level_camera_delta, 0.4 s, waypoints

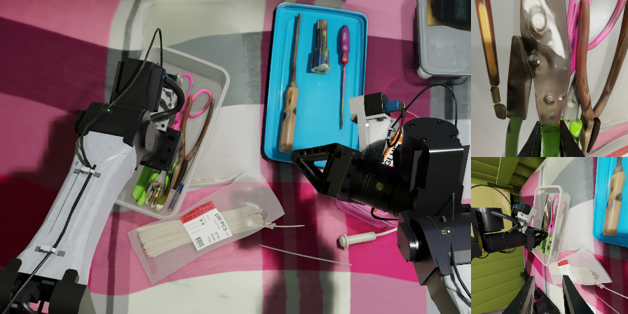R 97 680 99, -74 55 38, 58 81 -4, 32. L -138 822 140, 3 100 7, 96 0 -30, 19. Camera 861, 0 99 15, 100 0 0

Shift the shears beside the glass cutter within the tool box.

R500500500500500500499 L502510498500499500487
